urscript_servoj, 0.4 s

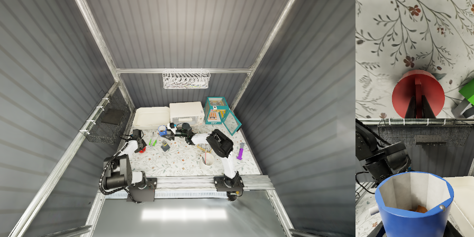R joints 44 122 68 54 -42 -1, 316 161 188, 7 100 0, 100 -7 0, 61. L joints 9 78 38 -33 -9 -29, 260 370 44, 27 20 -94, 63 -78 2, 6. Camera -115 49 882, 63 0 -77, -1 -100 -1
servoj([0.7728, 2.1210, 1.1809, 0.9378, -0.7290, -0.0134]) # right
rq_move(87) # right
servoj([0.1514, 1.3617, 0.6718, -0.5680, -0.1548, -0.5134]) # left
rq_move(240) # left

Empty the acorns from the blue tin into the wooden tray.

rq_move(110) # right
servoj([0.1623, 1.3586, 0.6546, -0.5539, -0.1630, -0.4988]) # left
rq_move(255) # left
